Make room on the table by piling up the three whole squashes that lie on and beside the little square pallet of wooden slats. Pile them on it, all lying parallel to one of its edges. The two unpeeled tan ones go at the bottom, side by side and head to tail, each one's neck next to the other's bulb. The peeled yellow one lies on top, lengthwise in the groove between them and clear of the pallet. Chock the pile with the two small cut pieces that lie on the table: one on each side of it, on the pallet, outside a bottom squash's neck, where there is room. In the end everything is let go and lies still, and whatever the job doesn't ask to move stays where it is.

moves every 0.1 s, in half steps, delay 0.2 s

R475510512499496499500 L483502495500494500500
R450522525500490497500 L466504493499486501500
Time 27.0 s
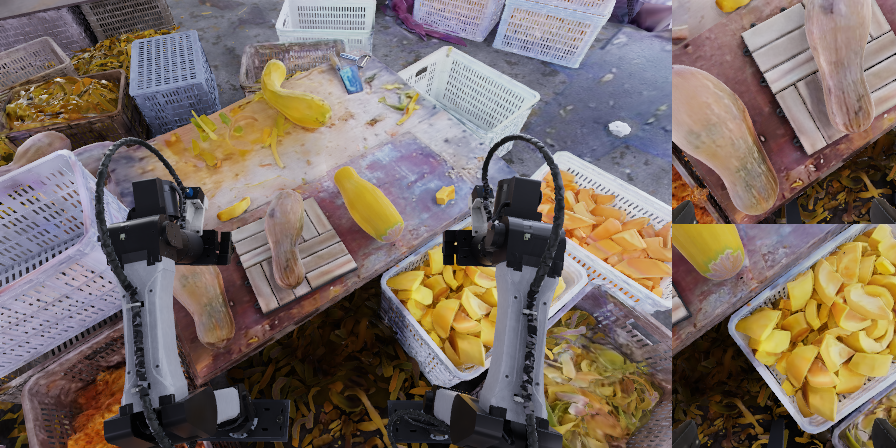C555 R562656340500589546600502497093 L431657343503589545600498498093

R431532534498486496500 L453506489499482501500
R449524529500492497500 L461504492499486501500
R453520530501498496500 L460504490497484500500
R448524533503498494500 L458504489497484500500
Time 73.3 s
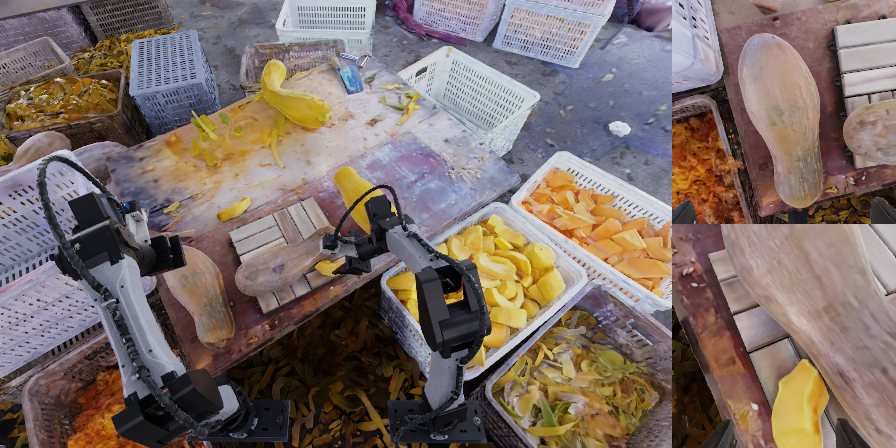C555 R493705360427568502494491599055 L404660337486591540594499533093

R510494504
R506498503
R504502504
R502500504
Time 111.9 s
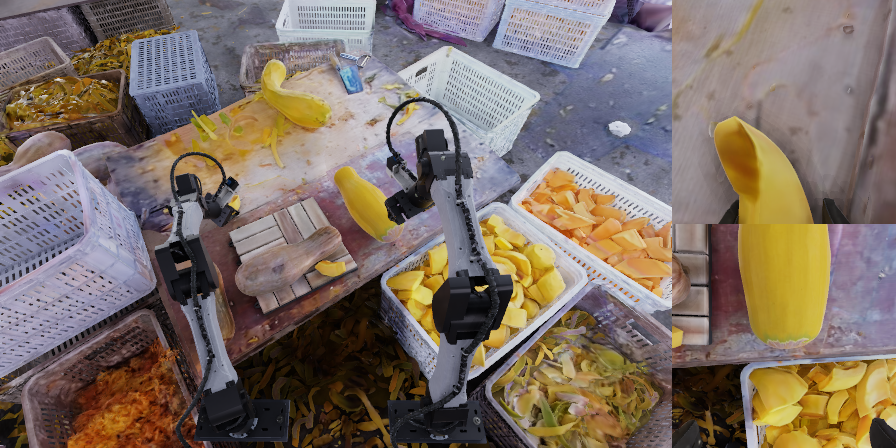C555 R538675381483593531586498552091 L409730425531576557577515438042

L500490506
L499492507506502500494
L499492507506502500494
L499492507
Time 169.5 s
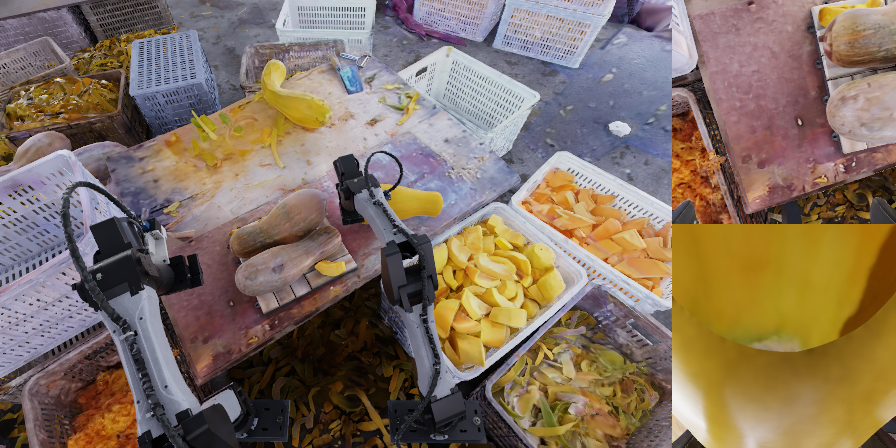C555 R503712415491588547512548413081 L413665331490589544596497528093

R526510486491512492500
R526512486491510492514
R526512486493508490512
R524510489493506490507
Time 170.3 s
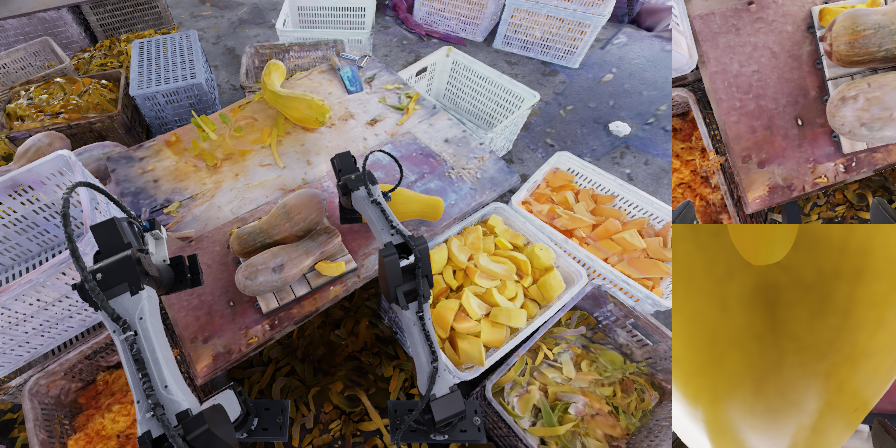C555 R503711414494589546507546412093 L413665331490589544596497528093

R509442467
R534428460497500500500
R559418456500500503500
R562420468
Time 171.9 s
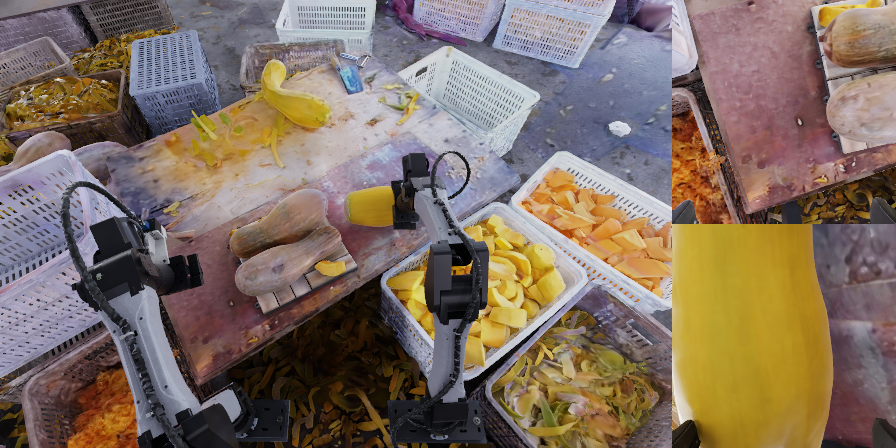C555 R543706404486588545501545411093 L413665331490589544596497528093

R540466534526486510500
R520462537529482510500
R512460541532482510500
R510462542532482510500
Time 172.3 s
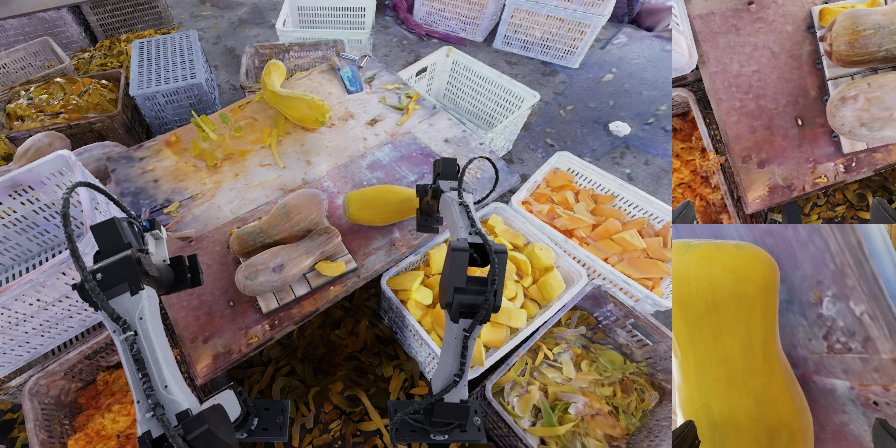C555 R557708403486588545497545411094 L413665331490589544596497528093

R512464541530482509500
R514460540529486507500
R509460541530486506500
R503458541530486506500
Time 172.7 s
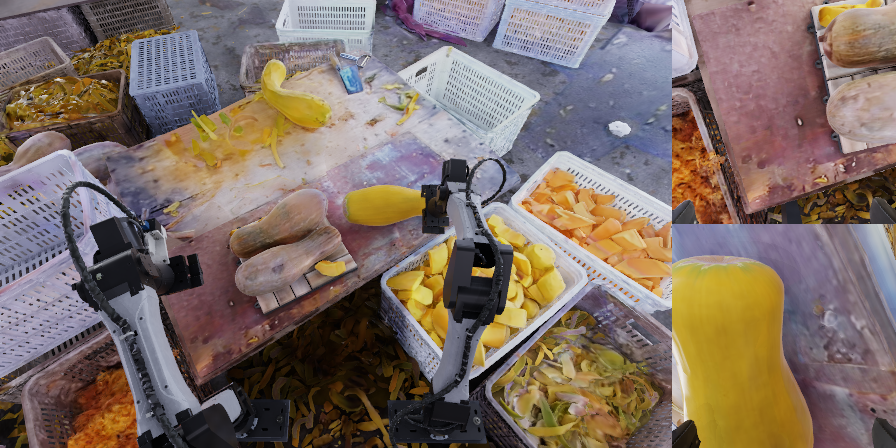C555 R560709403482587546497546411094 L413665331490589544596497528093

R502458542530484506500
R506460541528486504500
R505462539528486504500
R499458540528486504500
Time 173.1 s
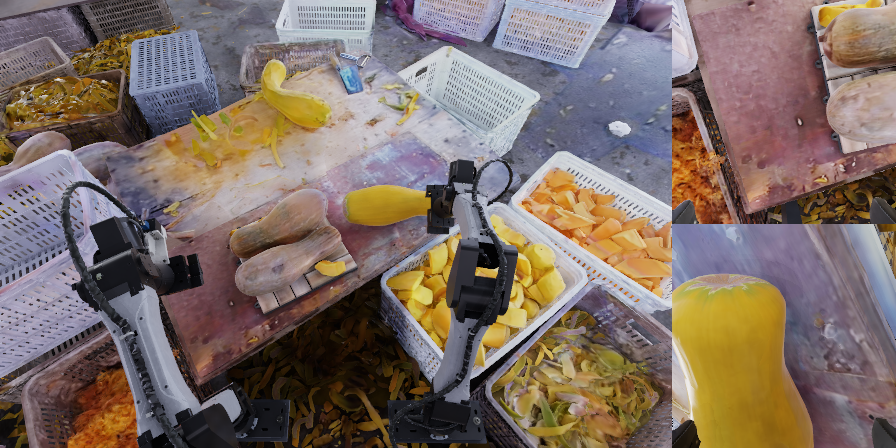C555 R562709403481586546498547412094 L413665331490589544596497528093

R492454541528486504500
R489454542528488504500
R489456542527488503500
R492456541527488503500
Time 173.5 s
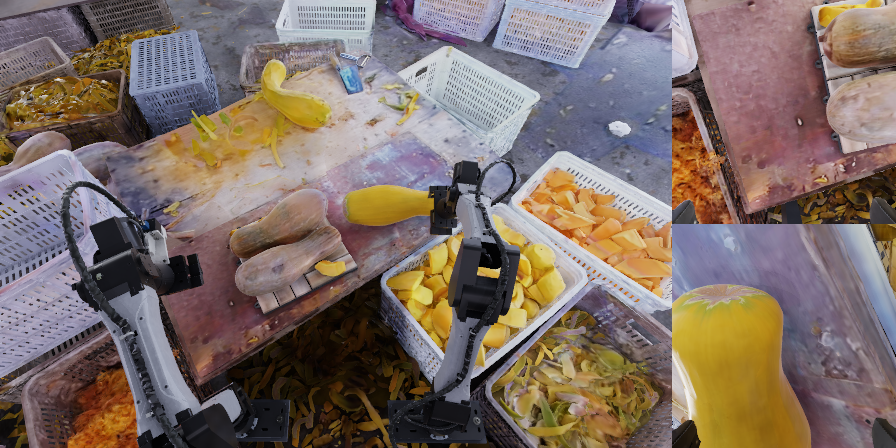C555 R563710403480586546498547412094 L413665331490589544596497528093

R493458540526490502500
R496462534523492502500
R500466527520496499500
R504472520513498498500
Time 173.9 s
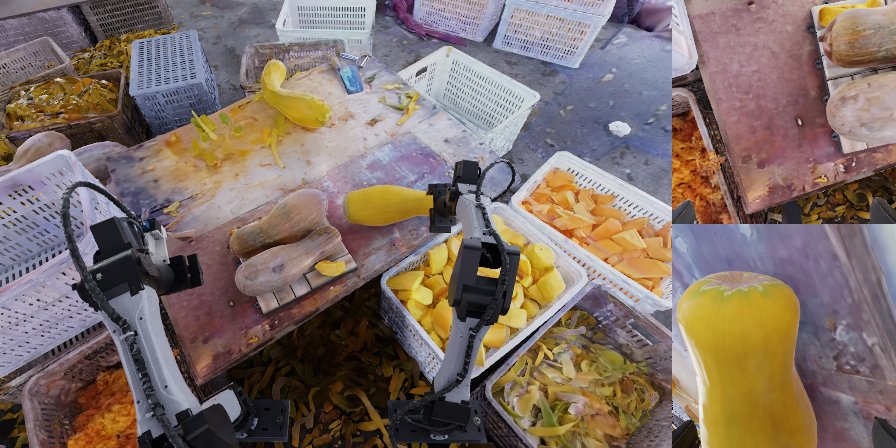C555 R562708406476583551500552415094 L413665331490589544596497528093

R503478511508500497500
R503484506
R501490501
R501492499
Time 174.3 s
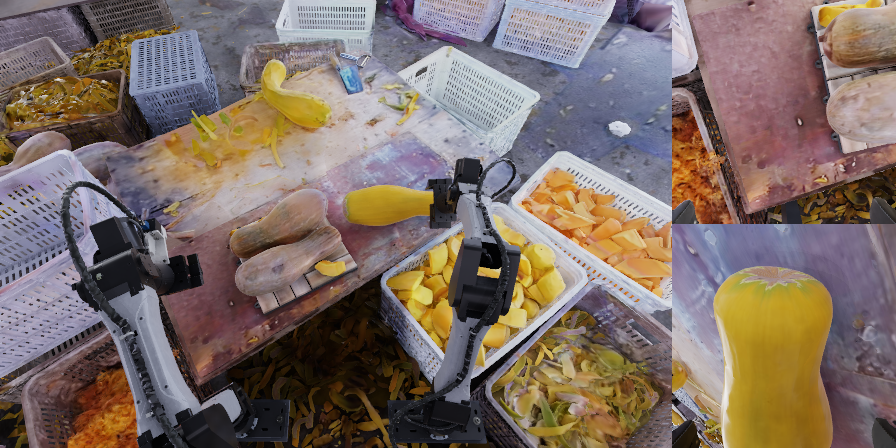C555 R562706408475580554502557418094 L413665331490589544596497528093

R501492499
R501492499
R501492499
R501492499
R499492499
R499494499
R499494499
hold
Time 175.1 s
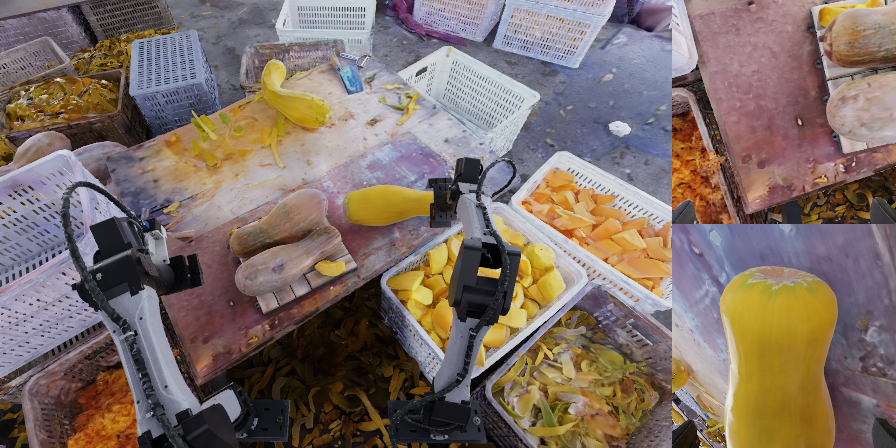C555 R562705409476580555502557418094 L413665331490589544596497528093

hold
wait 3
R502526518496502502500
R506548538494502500500
R505554539493502502500
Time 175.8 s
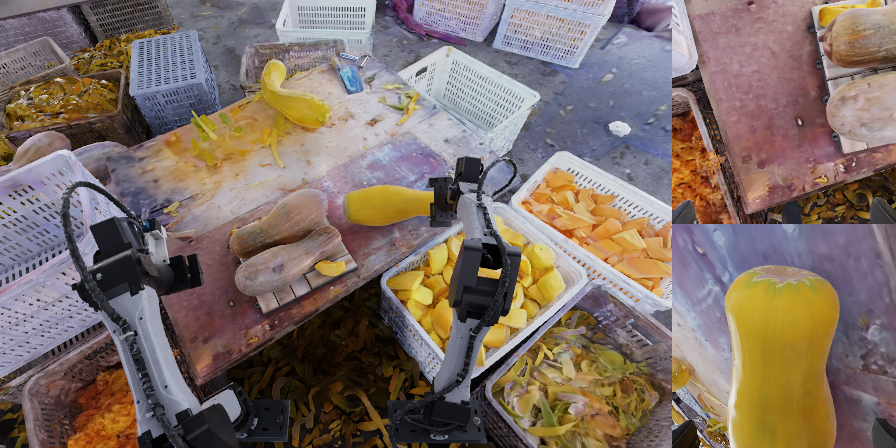C555 R562704409476580556502558418093 L413665331490589544596497528093

R500592535487502502500
R497610524483504504500
R494596521486502503500
R487584523489502503500
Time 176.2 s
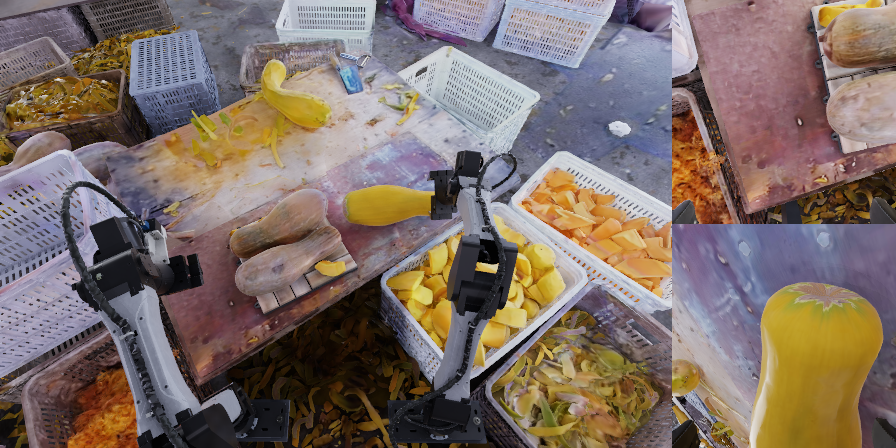C555 R564707416477579557501559419093 L413665331490589544596497528093

R481570523492500503500
R478566524493498502500
R479566516493498502500
R474562514494496503500
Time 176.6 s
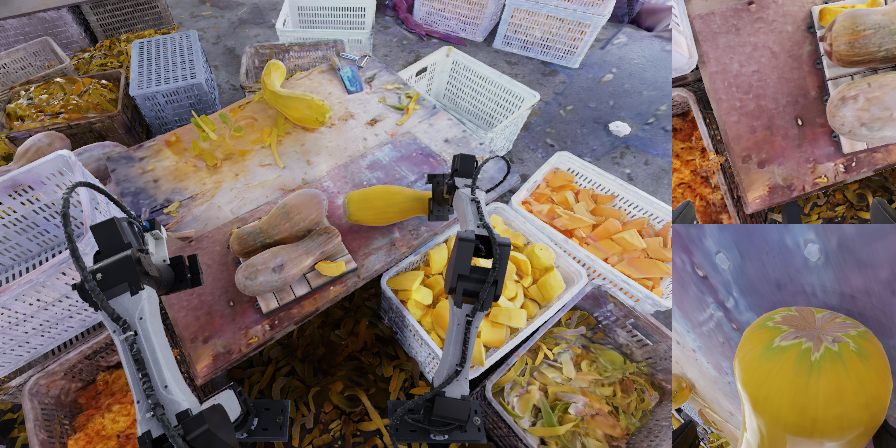C555 R564712419478580555501557418093 L413665331490589544596497528093

R472554512494496503500
R471548511494496503500
R472546510494494503500
R468546511494494503500
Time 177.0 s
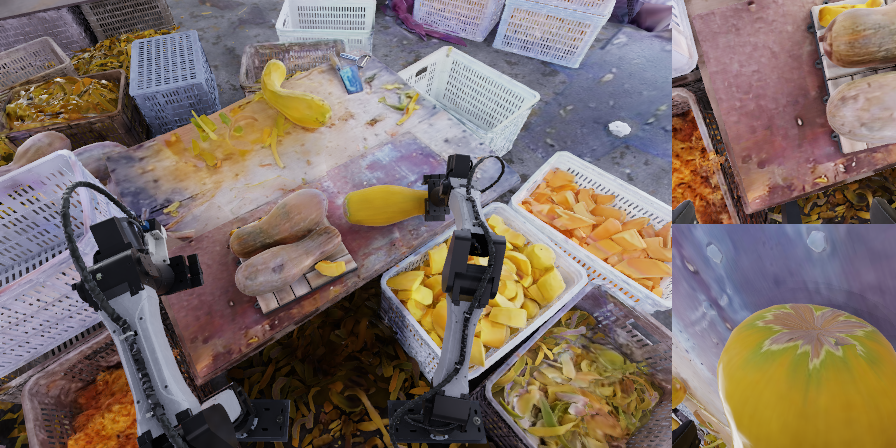C555 R562714420477581554502556417093 L413665331490589544596497528093

R468546511494494503500
R468546511497494503500
R471544508497494503500
R473542508499494504500
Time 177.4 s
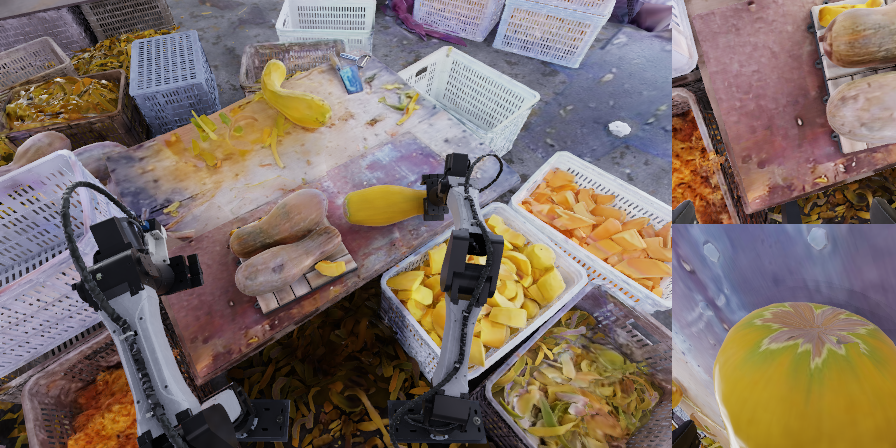C555 R561715420478582553503555416093 L413665331490589544596497528093

R475542510497494506500
R476542508497494506500
R478538507499496504500
R487526502
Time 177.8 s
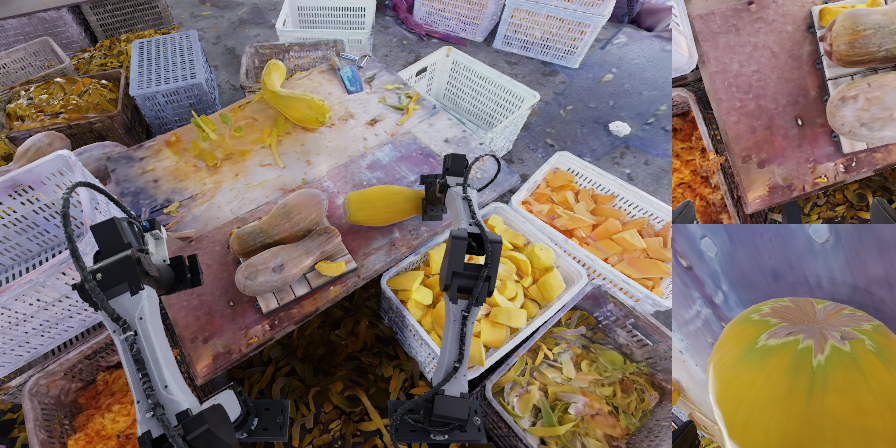C555 R560716421477582553503555416093 L413665331490589544596497528093

R501512499
R508510494
R508508494
R508508494
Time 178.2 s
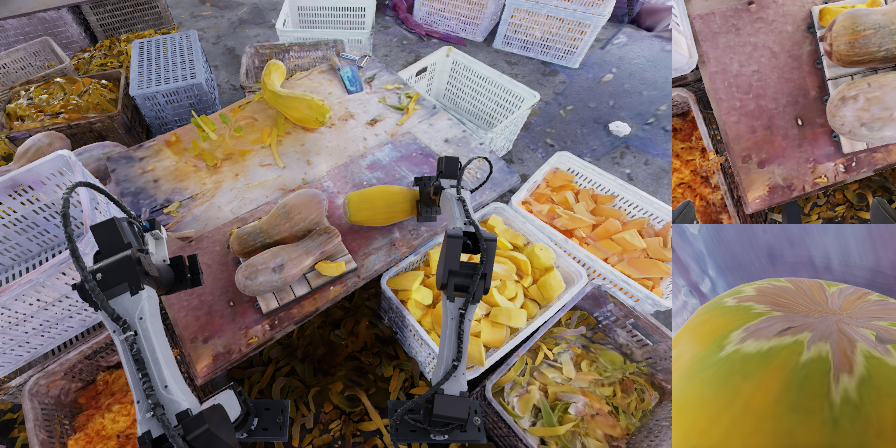C555 R557719422475581553505555417093 L413665331490589544596497528093

R505506494
R503504494
R503504494
R503504494
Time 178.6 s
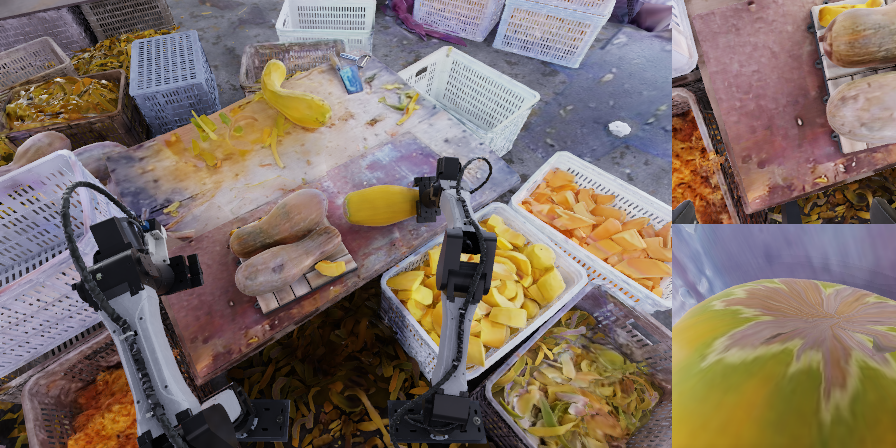C555 R556720422474581553504555417093 L413665331490589544596497528093

R501502496
hold
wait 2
R501498499499500499462
R501498499499500499462
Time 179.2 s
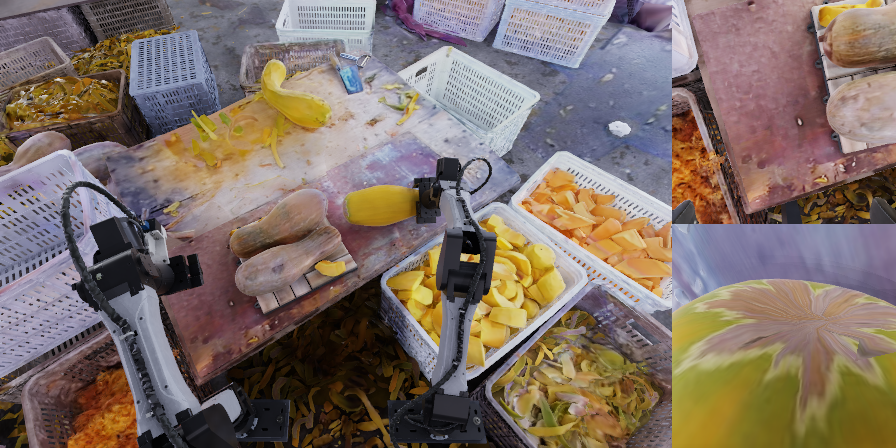C555 R556721422474581552504555416093 L413665331490589544596497528093

R500498497497500500469
R500498497497500500469
R500498497499500501469
R500452492501492490490
R502406486503486479490
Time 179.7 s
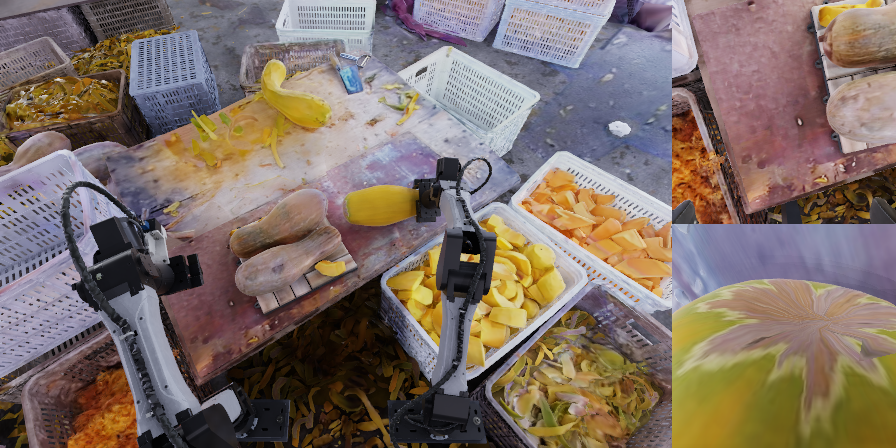C555 R556720422474581552504555416087 L413665331490589544596497528093

R505360480509478470490
R507324474511472464490
R513340477514478472490
R515356484518482481490
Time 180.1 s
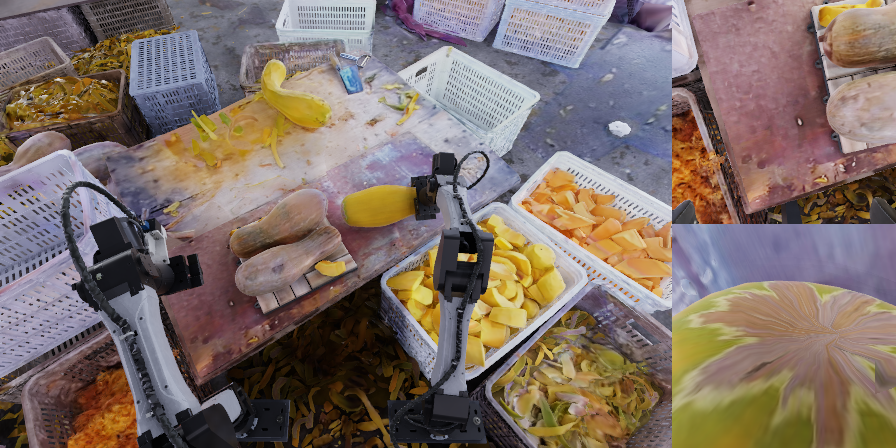C555 R555716420480585548513551415087 L413665331490589544596497528093

R512326490524476476490
R511324494529476478490
R510330498530478479490
R505350507533482487490
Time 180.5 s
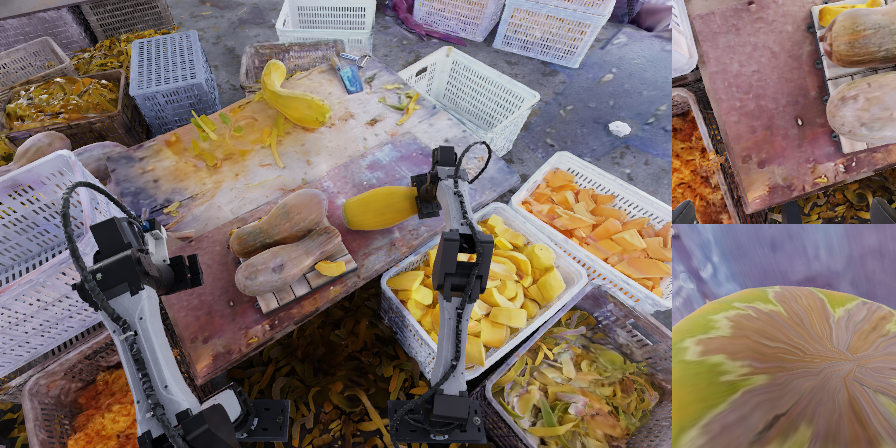C555 R557711416485590542520544413086 L413665331490589544596497528093

R503354511534484490490
R503354511534484490490
R502352513534484490490
R502358513535484491490
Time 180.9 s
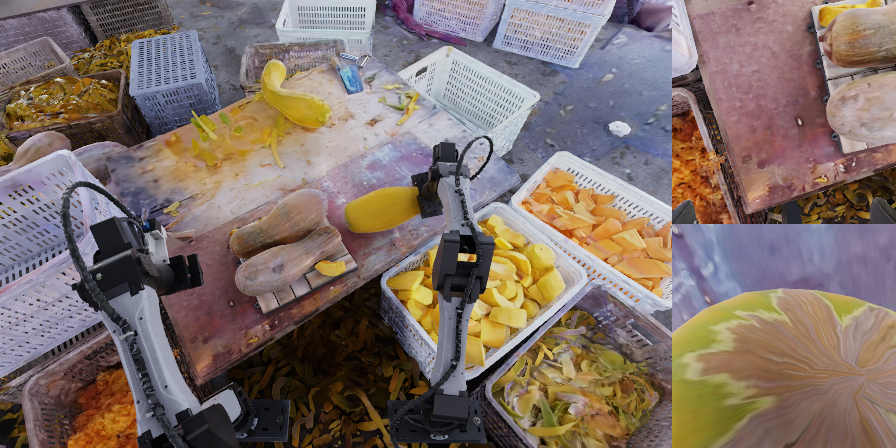C555 R557710416485590541522543413086 L413665331490589544596497528093

R502320507536480484490
R500330508535486486490
R502346510532492492490
R494372519533502506490
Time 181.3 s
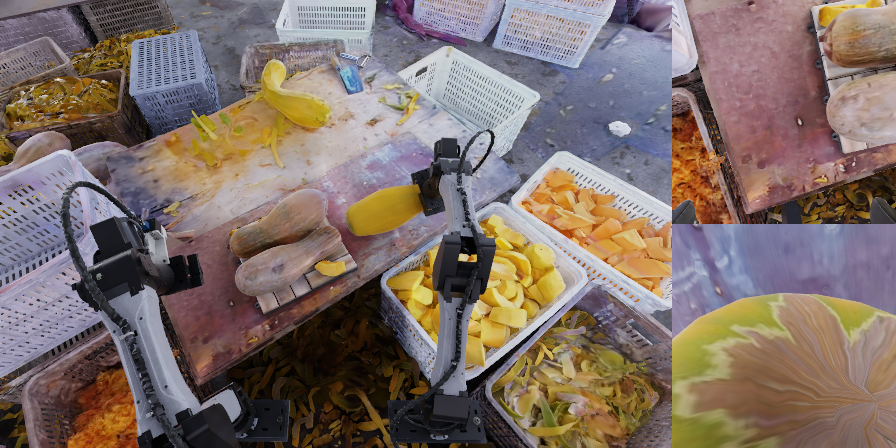C555 R558705415488591541533542416086 L413665331490589544596497528093

R481382526536504514490
R477382531536506517490
R477382531536506517490
R479384529536506517490
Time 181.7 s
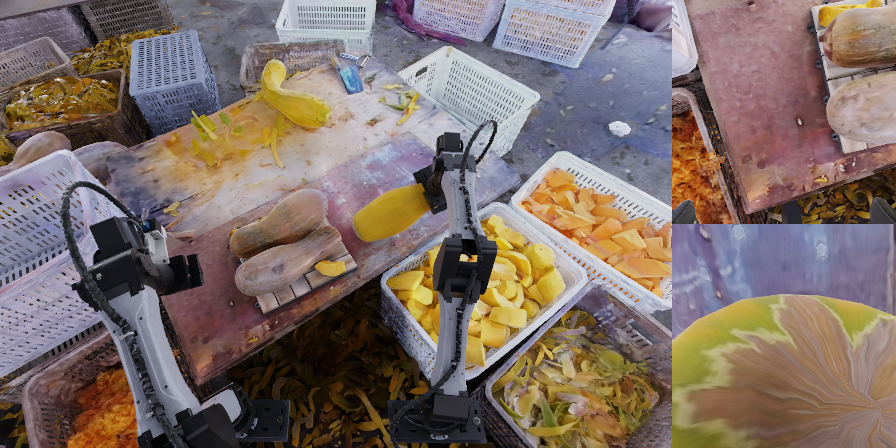C555 R560702413493592539540538417086 L413665331490589544596497528093

R479386529535506516490
R479388529535506516490
R476398529533504517490
R477416528529504516490
R479442529523502516490
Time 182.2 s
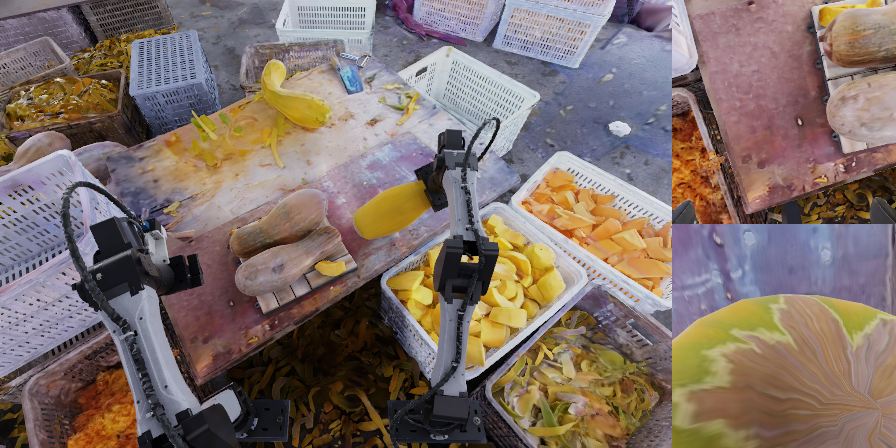C555 R560695413494590543539542418086 L413665331490589544596497528093

R480472531516500515490
R484500529510500512490
R491516524505500507490
R497524519
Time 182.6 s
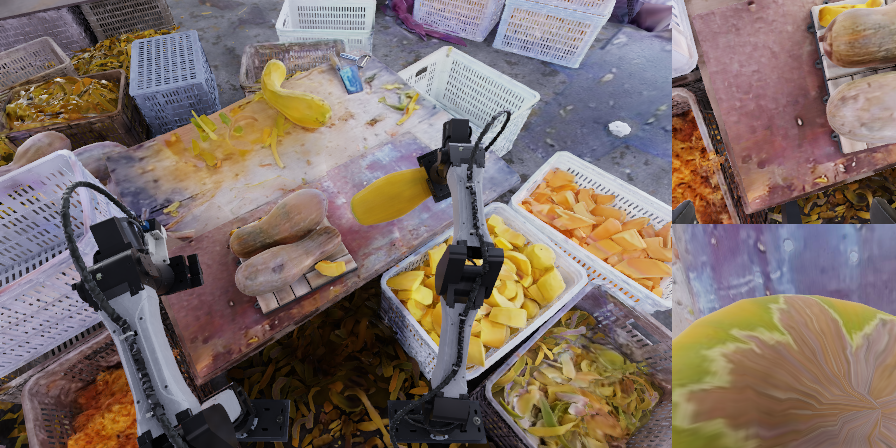C555 R559685414490585551536551422086 L413665331490589544596497528093

R498526514
R499526513
R499526510
R499528510
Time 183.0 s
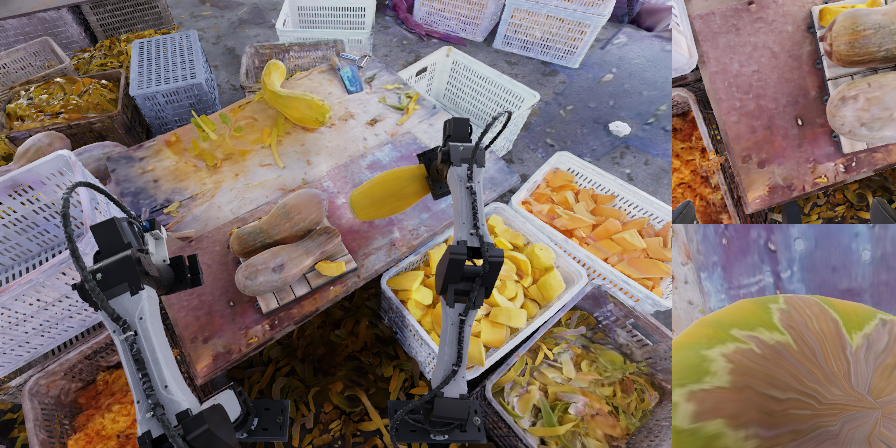C555 R558684415490584553535553423086 L413665331490589544596497528093

R499526510
R499526510
R499522507
R499510504
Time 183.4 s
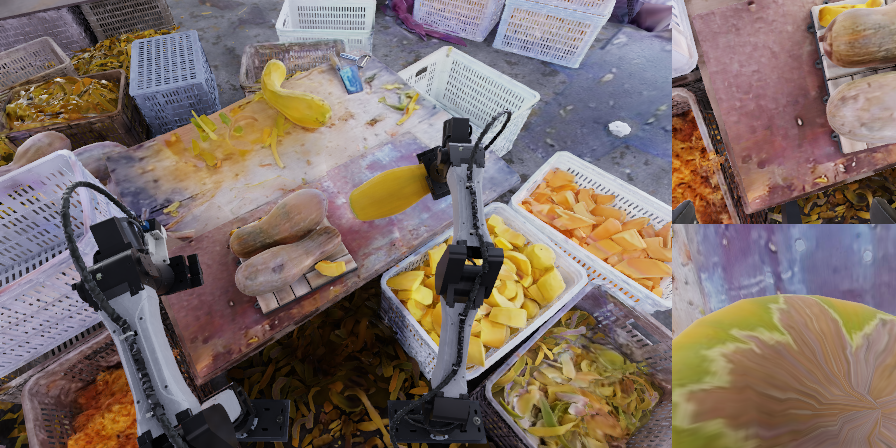C555 R559686416490584553535553422086 L413665331490589544596497528093

R497496503
R499488501
R499488501
R499488501
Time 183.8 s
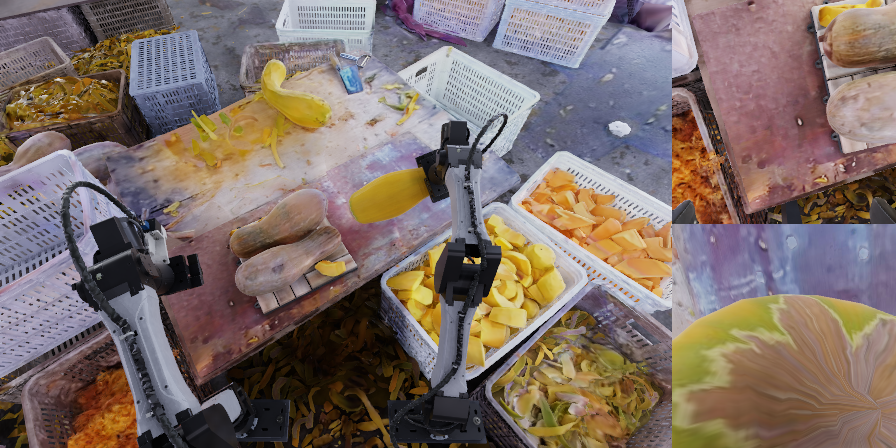C555 R559689416489585551535551422086 L413665331490589544596497528093

R497490500
R497490500
R497490500
R497490500
R497490500
R497492500
R468468482503494508490
R436444463504490517490
R417430451502488521490
R397408443505484524490
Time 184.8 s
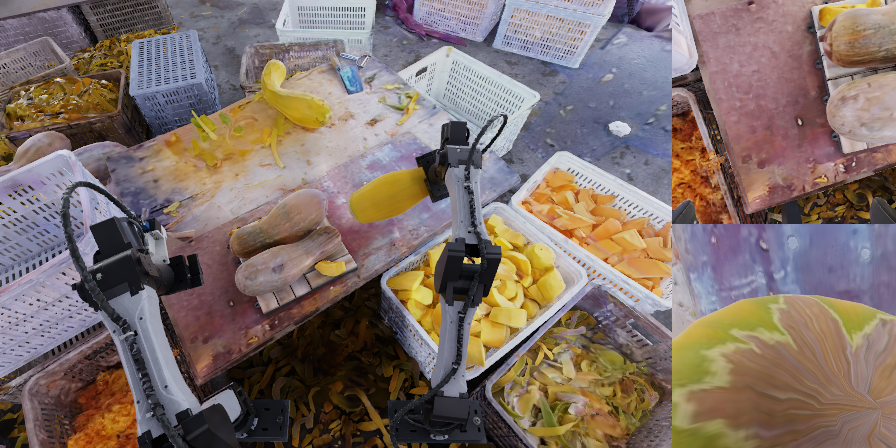C555 R558690416489586551533551421086 L413665331490589544596497528093

R409402454509484522490
R407400453508484524490
R407408450505484524490
R410424444501486523490
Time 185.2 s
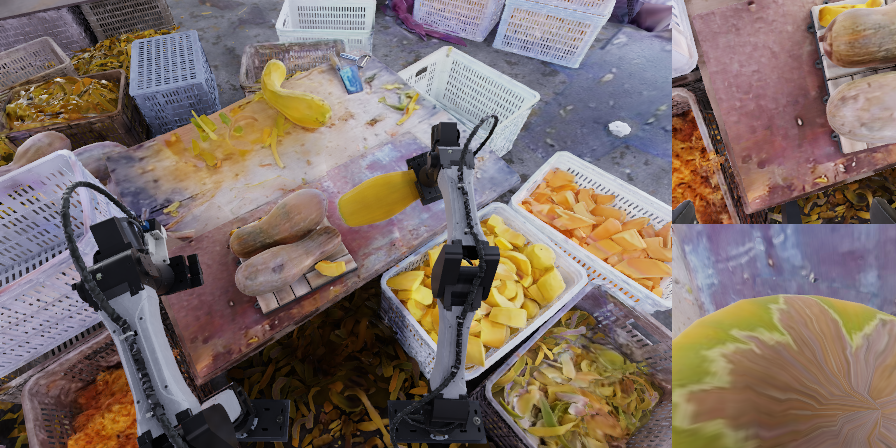C555 R547684412481584551534554423086 L413665331490589544596497528093

R413436441498486520490
R404444439495484520490
R396448439494482521490
R394452444494482521490
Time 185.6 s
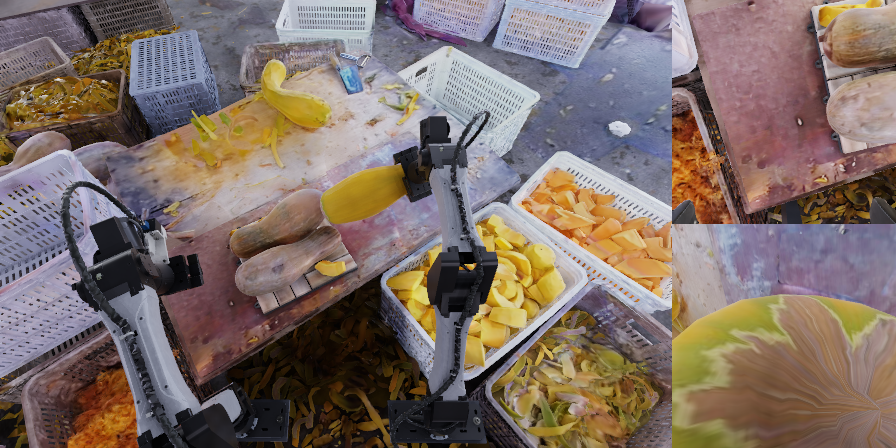C555 R537677408475582551535557425086 L413665331490589544596497528093

R390454442492480520490
R389454444495480520490
R394450446497482519490
R395448449498482520490
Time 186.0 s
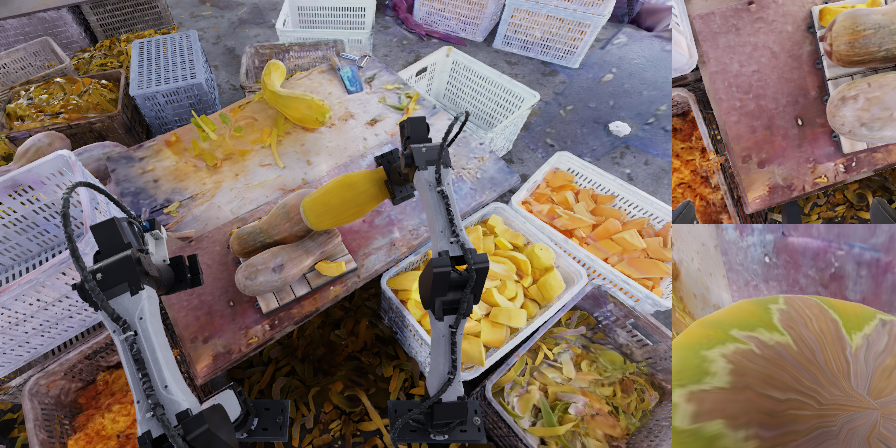C555 R523676403469583545539555426086 L413665331490589544596497528093

R395446449498482520490
R399444450499482518490
R397446452499482518490
R393450454499482518490
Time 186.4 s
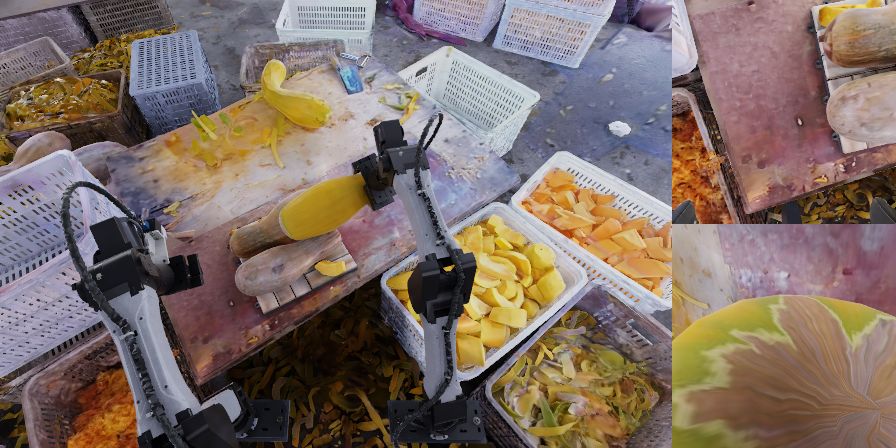C555 R509676399464584541542554427086 L413665331490589544596497528093

R396458459499482518490
R395468461498482517490
R396478462497482519490
R404488466495484517490
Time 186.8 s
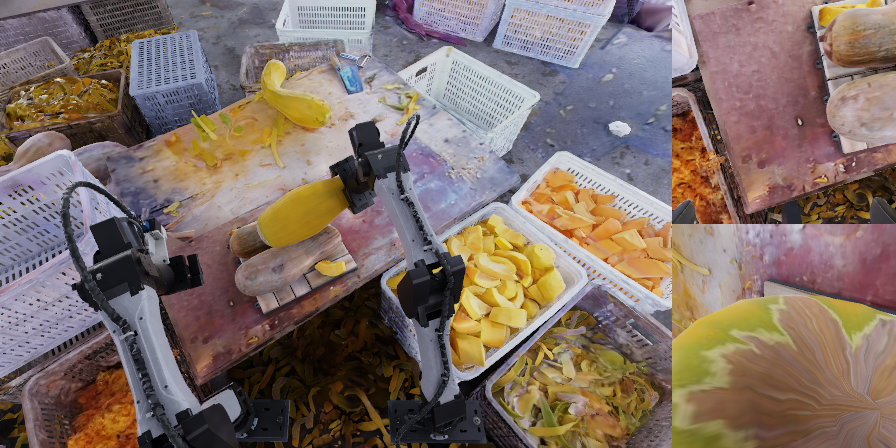C555 R497673394460583539546555430086 L413665331490589544596497528093

R425496478494488516490
R433498484495488514490
R439500490495490514490
R440504491496490513490
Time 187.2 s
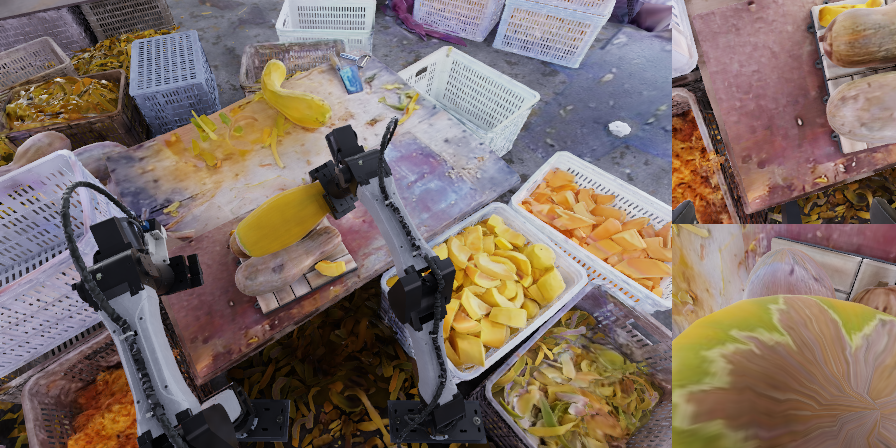C555 R484671388455582536549556433086 L413665331490589544596497528093

R445508495496492513490
R445512495495490512490
R445512498495490512490
R448514501495490512490
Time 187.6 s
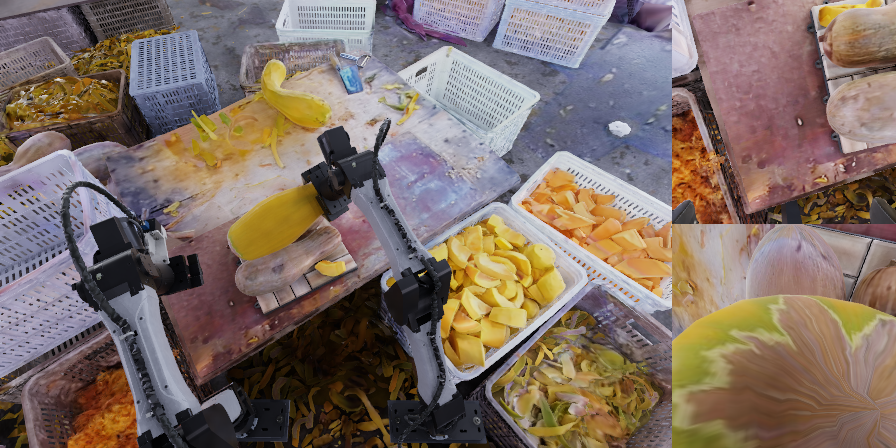C555 R481670387454581535549557434086 L413665331490589544596497528093

R450512501496492513490
R455510499496492513490
R455508499496492513490
R459508500496492513490
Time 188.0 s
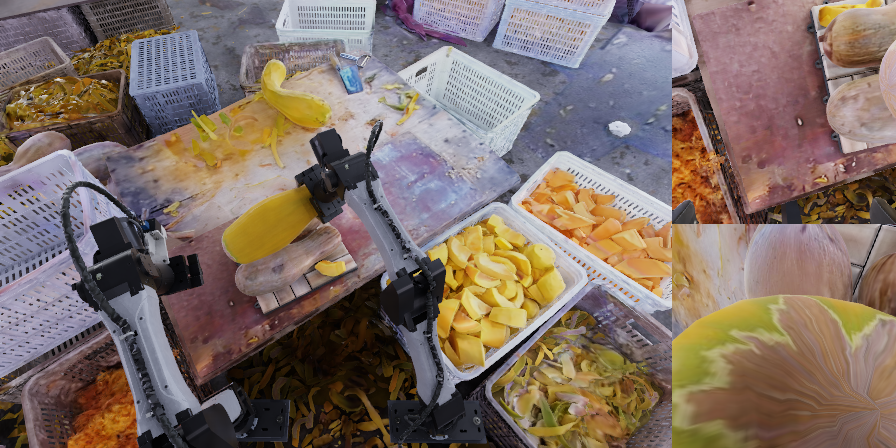C555 R478671386453582534550556434086 L413665331490589544596497528093

R460506502498492511490
R463506504498494511490
R465506506498494511490
R468506506498494511490
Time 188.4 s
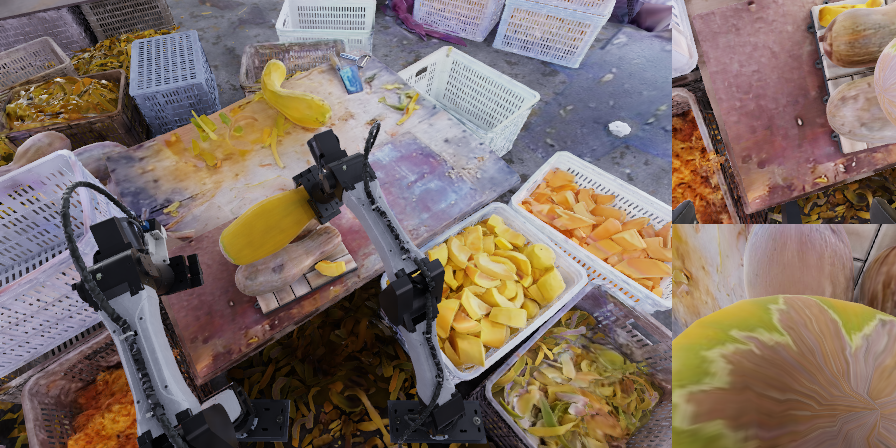C555 R477671385453582533551556435086 L413665331490589544596497528093

R466506507498494511490
R468504506498494511490
R470498503499492513490
R477490498500492511490
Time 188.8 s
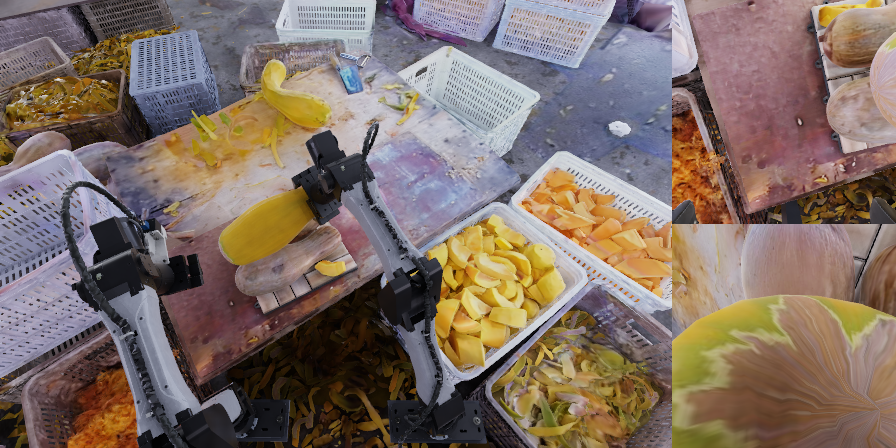C555 R475674386453582533550555434086 L413665331490589544596497528093

R481480497502492513490
R483476495502492513490
R483476495502492513490
R483478495502492513490
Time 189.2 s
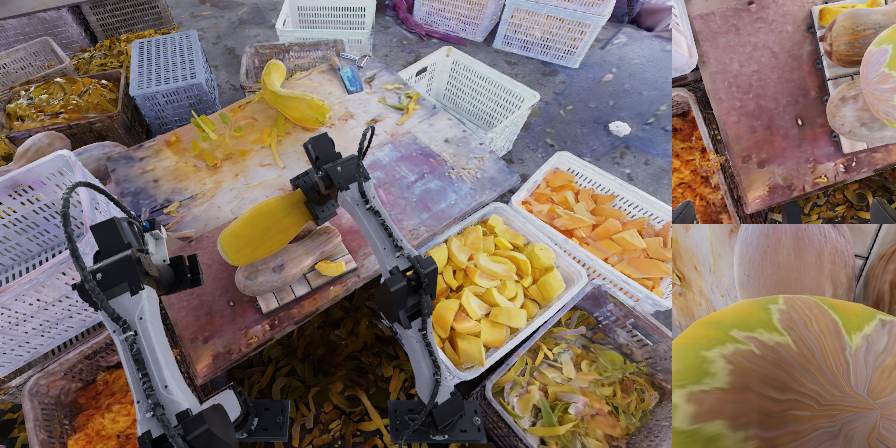C555 R475675387453582532550554433086 L413665331490589544596497528093

R483484495500492511490
R484488494499492510490
R484488494500492511490
R484488494499492510490
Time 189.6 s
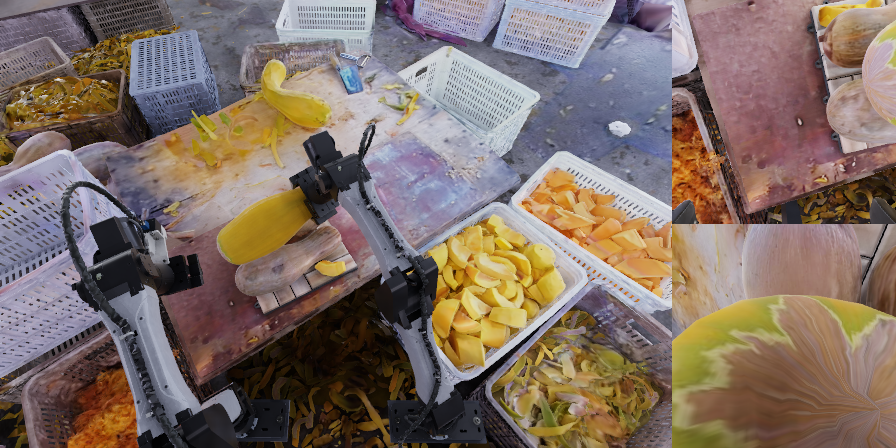C555 R474674387453582533550556434086 L413665331490589544596497528093

R484490494499492510490
R484490494499492510490
R484490494499492510490
R484490494499492510490
R484490494499492510490
R484490494499492510490
R484490494499494510490
R469500504503498514490
R454512518506502517490
R440522529509506519490
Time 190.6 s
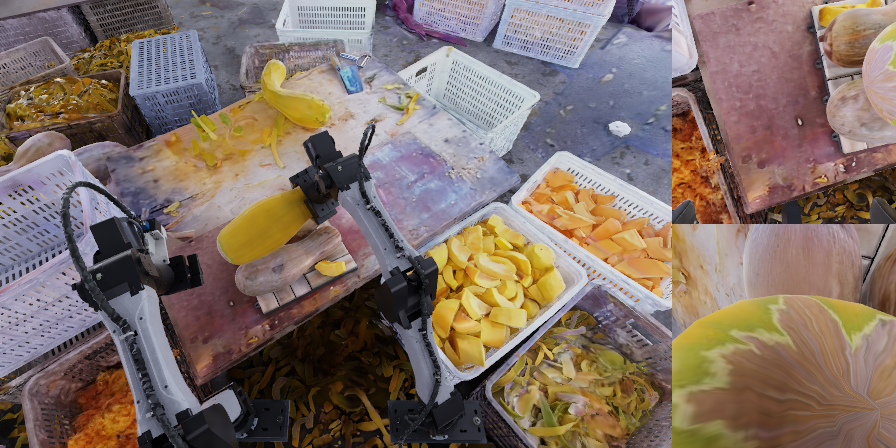C555 R474674387453582533551556434086 L413665331490589544596497528093

R433516534514510521490
R430506541519512523490
R429504551522514526490
R451514542516514518490
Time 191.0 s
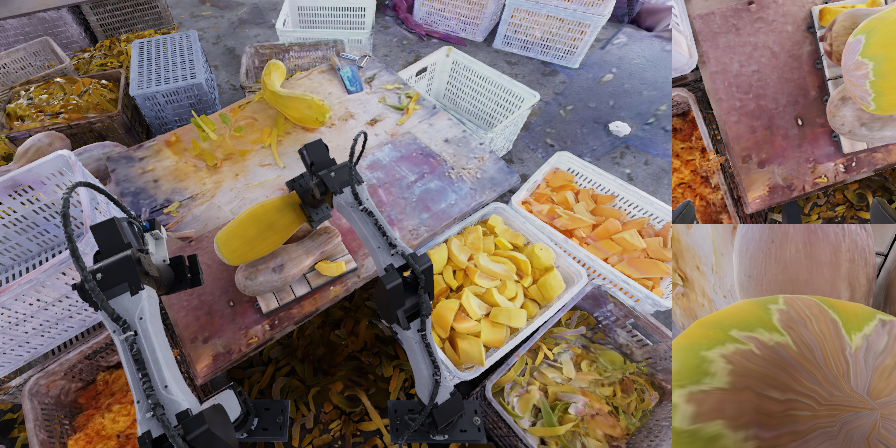C555 R468681389451580534548558434086 L413665331490589544596497528093

R473524532510514512490
R491532524506512505490
R498534520504510501490
R501524517504510501490
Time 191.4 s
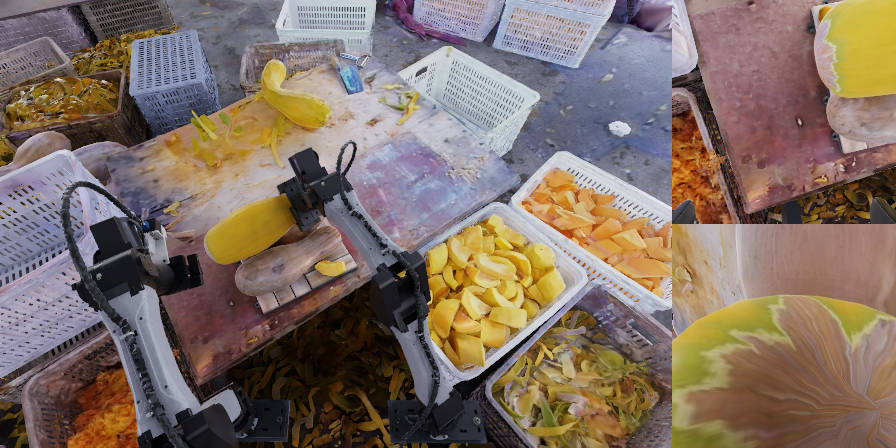C555 R464687391449578536544560433086 L413665331490589544596497528093

R498516514507506501490
R500520511506506500490
R503528508503506497490
R505532507503506497490
